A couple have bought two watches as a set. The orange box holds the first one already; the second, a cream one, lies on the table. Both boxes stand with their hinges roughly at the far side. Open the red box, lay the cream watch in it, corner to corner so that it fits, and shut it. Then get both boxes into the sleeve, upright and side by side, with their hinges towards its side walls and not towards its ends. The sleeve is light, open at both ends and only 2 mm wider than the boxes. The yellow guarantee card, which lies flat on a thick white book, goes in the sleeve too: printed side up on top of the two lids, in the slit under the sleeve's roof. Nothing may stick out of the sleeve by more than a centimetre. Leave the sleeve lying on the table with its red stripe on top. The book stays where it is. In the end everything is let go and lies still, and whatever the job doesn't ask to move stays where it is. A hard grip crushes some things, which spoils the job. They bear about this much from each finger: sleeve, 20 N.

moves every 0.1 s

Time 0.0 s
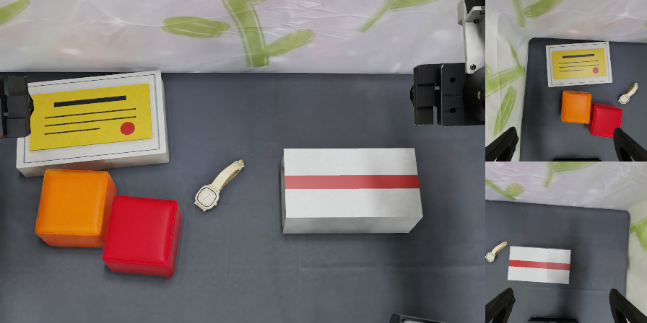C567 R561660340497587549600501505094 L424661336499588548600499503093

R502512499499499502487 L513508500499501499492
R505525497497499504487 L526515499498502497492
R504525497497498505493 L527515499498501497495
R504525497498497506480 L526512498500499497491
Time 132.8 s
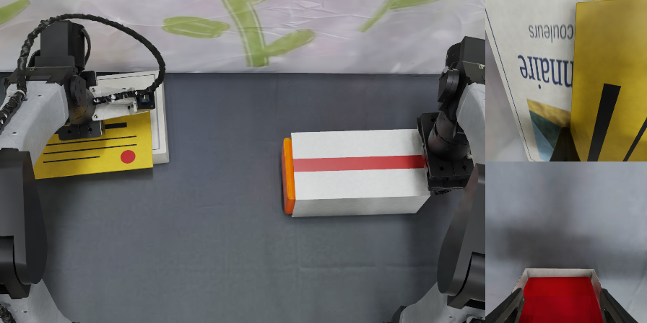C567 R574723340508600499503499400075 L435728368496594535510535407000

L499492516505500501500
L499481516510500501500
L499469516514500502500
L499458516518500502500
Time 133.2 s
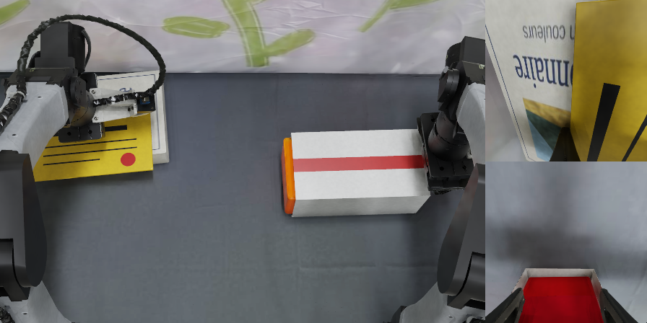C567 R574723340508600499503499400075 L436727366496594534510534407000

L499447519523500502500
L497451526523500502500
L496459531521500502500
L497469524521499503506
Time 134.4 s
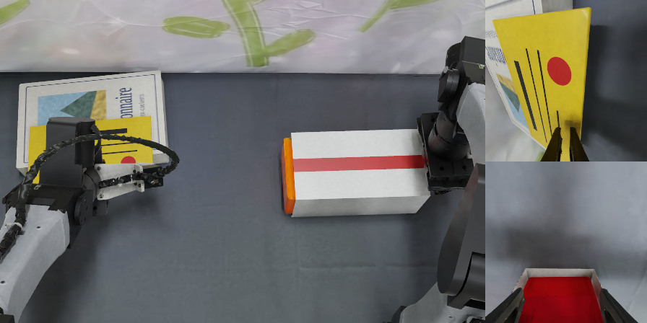C567 R574723340508600499503499400075 L439725340491583555505555417011

L498458507536494503500
L498458505536493503506
L499457503536493502500
L498465510534493501511
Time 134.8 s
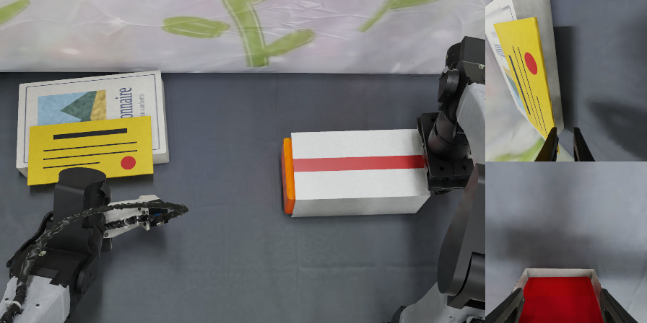C567 R574723340508600499503499400075 L440725330488573567501568427019

L497472516531492500509
L497478525528492499513
L498475532527493498509
L499470537527494497505
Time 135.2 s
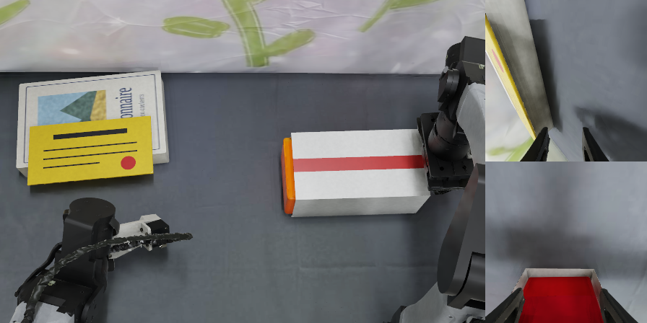C567 R574723340508600499503499400075 L439732326483569570500571430034

L501461538527494496500
L502458538527495495509
L502458538527495495509
L502465534524496496505
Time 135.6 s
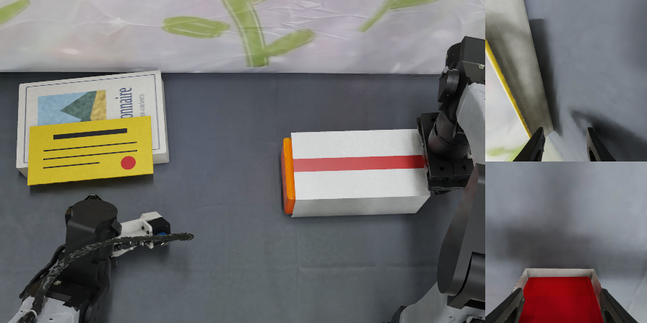C567 R574723340508600499503499400075 L439734328483566573500574433042

L501467532523496496500
L501467532523496496500
L501470530521496496500
L501470527519497497500
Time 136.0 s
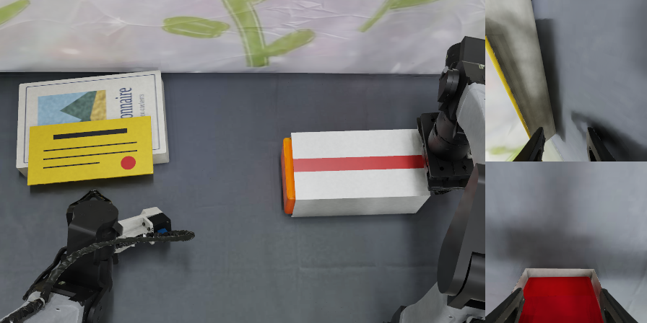C567 R574723340508600499503499400075 L439734331482562576501578437042

L501470524518497497500
L501470522516497497500
L501470522516497497500
L500470522515497497500
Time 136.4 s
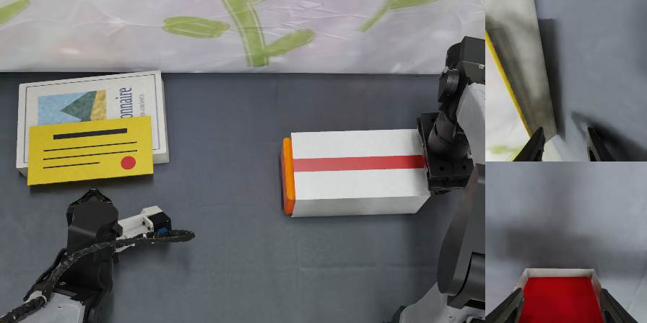C567 R574723340508600499503499400075 L439734331482561577502578438042

L500470522515497497500
L502471522515498497500
L502471521515498497500
L502472520514498497500
L502475518513498497500
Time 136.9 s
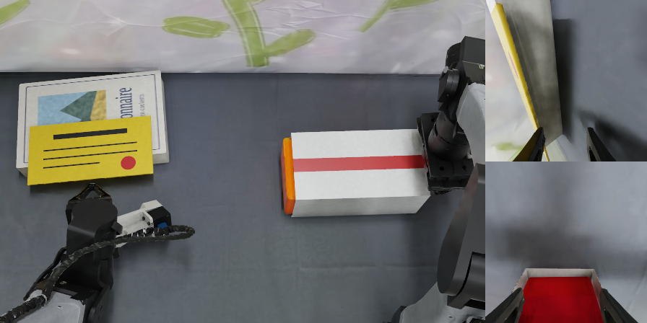C567 R574723340508600499503499400075 L439731333482557580503582442042

L502480514510499498500
L501486509507499498500
L501492505504500499500
L500496502
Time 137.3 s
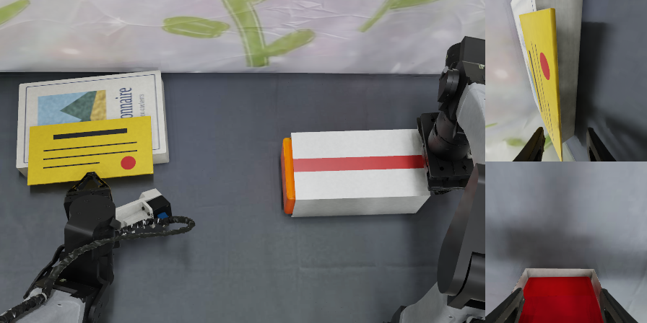C567 R574723340508600499503499400075 L439727336482552584504585448042

L500498501
hold
hold
L501501499
L501502499
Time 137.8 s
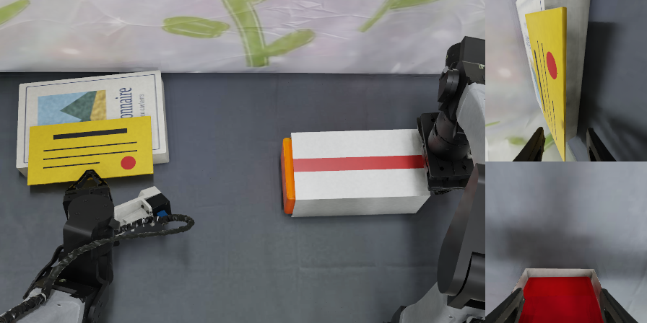C567 R574723340508600499503499400075 L439726337482550584505586450042

L501502499
L501502499
L501502499
L500502499
L500502499
L500502499
L498502503502500500500
L496502507504501501500
L495501510506501501500
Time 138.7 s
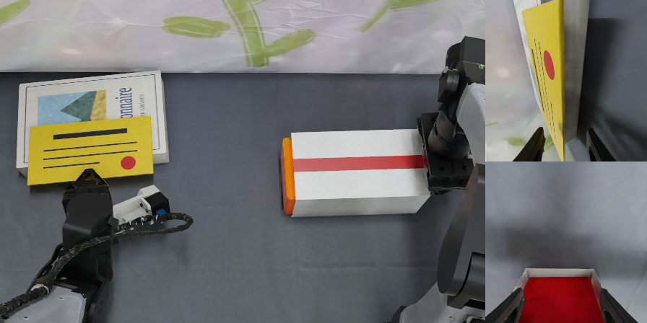C567 R574723340508600499503499400075 L438728338481550584504586449042

L496498512509502500500
L498494513510502500500
L500493514511502499500
L501492514511502499500
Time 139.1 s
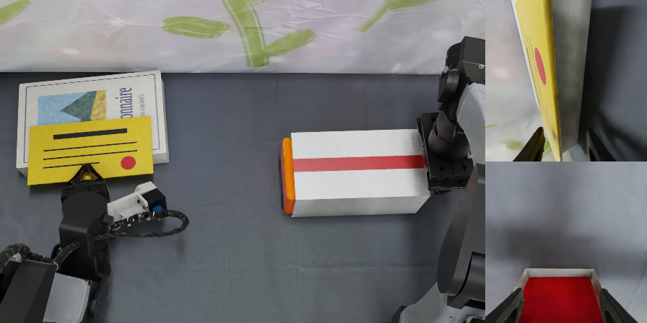C567 R574723340508600499503499400075 L437730340481547586503588452042

L501493514510501499500
L501491510509501499500
L501489508508501499500
L501483506508501499493
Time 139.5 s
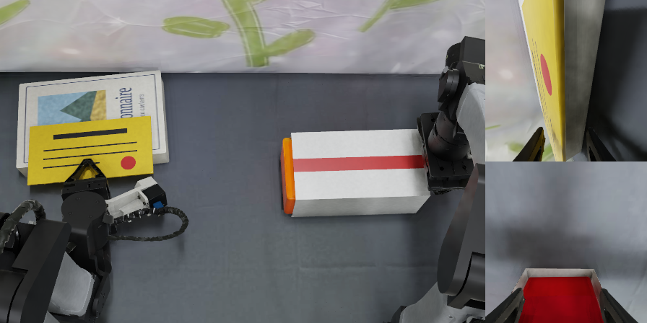C567 R574723340508600499503499400075 L437729343482542589503591458041

L501482504506501500493
L501481503506501500486
L500481503505500500488
L500486501503500501486
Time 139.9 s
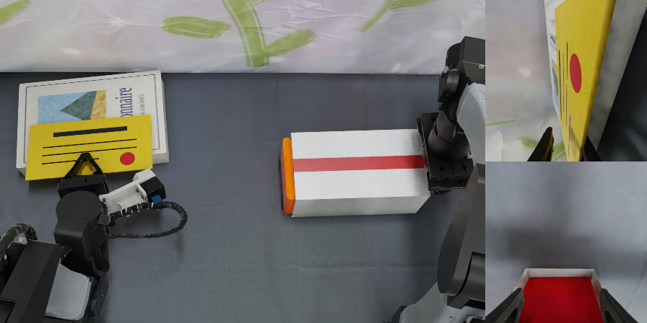C567 R574723340508600499503499400075 L437723345482535592504593465026

L500487501502500501489
L499491502501500501493
L500496501
L500501500499500501490
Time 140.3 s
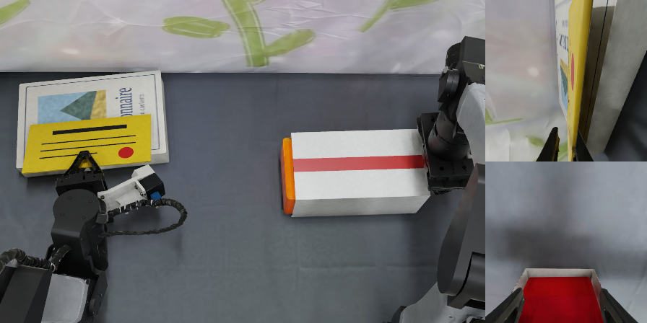C567 R574723340508600499503499400075 L437720345482533593503594467015

L499501500499500501494
L499499501500500500494
hold
L500498501
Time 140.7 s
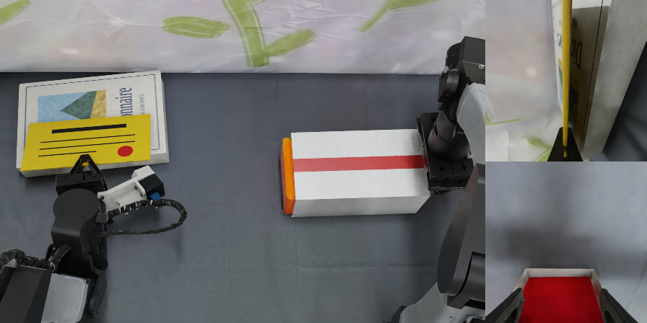C567 R574723340508600499503499400075 L437720345482534592503594466003

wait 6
L500493500502500500498
L500487501503500500498
L500481501505500500498
L500480501505500501498
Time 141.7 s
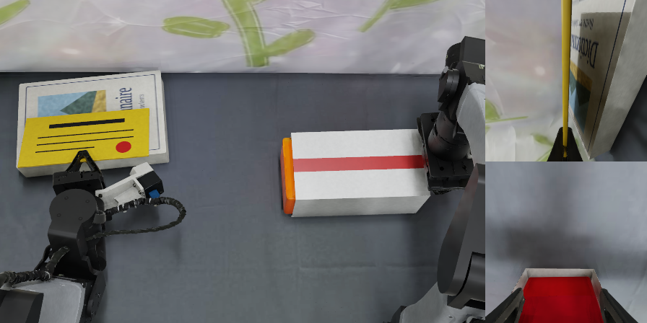C567 R574723340508600499503499400075 L437716345482530594503595470003

L511484496504500501498
L522488491503499501498
L532489487503499501498
L531489485504496500498
